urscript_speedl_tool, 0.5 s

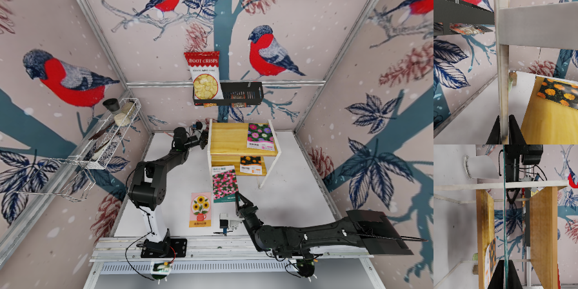R 82 577 212, -40 0 92, 4 -100 2, 3. L -22 553 538, 91 0 41, 41 0 -91, 8. Camera 796, 0 76 65, 100 0 0

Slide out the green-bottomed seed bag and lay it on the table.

speedl(in_tool([0.017, -0.062, -0.081, 0.23, 0.09, 0.00]), a=5) # right
rq_move(254) # right
speedl(in_tool([0.000, 0.000, 0.000, 0.00, 0.00, 0.00]), a=5) # left
rq_move(246) # left
